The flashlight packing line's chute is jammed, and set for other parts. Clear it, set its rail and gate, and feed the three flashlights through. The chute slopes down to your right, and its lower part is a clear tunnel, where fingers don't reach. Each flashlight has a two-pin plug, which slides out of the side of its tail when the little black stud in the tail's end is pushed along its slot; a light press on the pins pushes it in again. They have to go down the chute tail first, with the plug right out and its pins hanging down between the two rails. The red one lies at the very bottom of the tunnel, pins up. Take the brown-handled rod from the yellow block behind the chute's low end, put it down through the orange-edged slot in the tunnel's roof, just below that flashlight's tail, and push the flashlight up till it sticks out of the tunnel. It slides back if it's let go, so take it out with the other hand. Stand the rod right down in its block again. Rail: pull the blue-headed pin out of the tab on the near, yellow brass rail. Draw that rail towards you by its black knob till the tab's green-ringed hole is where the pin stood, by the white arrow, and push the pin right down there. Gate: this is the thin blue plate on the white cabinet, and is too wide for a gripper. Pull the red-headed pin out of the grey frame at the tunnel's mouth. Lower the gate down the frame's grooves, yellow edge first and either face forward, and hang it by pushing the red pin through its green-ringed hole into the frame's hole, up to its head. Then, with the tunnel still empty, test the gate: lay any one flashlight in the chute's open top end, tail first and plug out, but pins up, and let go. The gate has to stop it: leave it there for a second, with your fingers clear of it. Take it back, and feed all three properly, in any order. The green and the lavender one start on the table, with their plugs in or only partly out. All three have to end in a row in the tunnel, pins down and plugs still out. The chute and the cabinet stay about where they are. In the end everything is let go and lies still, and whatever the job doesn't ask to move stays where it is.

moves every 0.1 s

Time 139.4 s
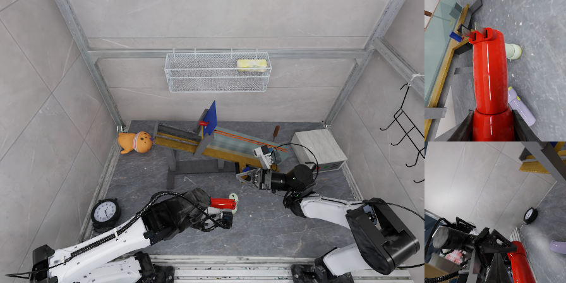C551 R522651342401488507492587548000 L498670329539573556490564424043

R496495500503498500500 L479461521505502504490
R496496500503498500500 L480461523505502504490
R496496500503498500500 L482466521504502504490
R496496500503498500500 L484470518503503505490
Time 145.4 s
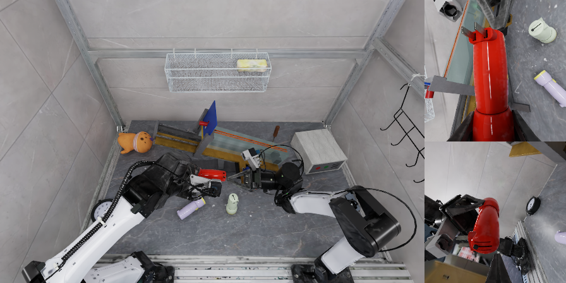C551 R515657343400491500492594534000 L490651344538569561486570430043

R498489504504502502500
R498489504504502502500
R498489504504502502500
R498488504505501503500
R498488504505501503500
R498488504505501503500
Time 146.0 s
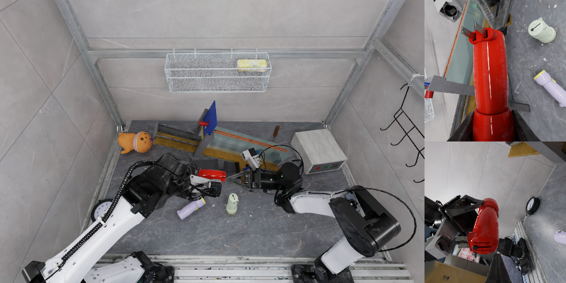C551 R515657343400491501492594533000 L490651344538569561486570430043

R498487504505501503500
R498487503505501503500
R498489503504501502500
R499491502504501502500
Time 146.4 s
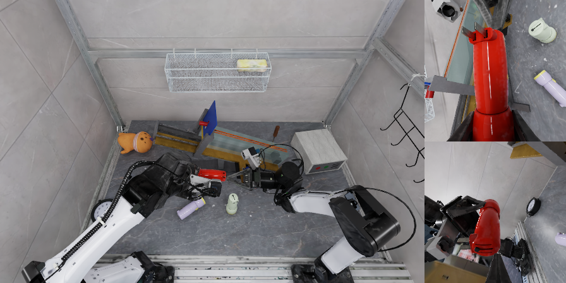C551 R515656344400491500491593535000 L490650344538569561486570430043

R499491502503501502500
R499492502503501502500
R499492502503501502500
R499491502504501502500
R499491502503501502500
R499491502503501502500
R499491502503501502500
R499491502503501502500
R499491502503501502500
R499492502503501502500
R499494501503501501500
R500496500
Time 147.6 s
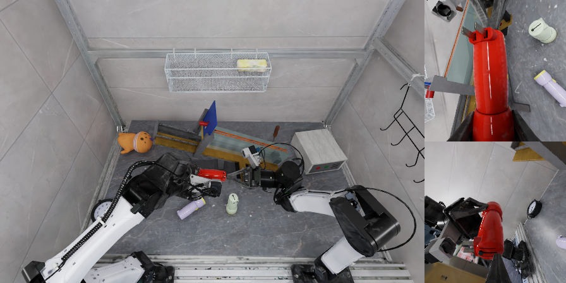C551 R514655344401489501490593536000 L490650344538569561486570430043

R500498500
R500498500
R500498499
R500498499
R500498500
R500498499
R500498499
R500498500
R500498499
R500498499
R498497500
R497496500502501501500
R496496500
R495497500502501502500
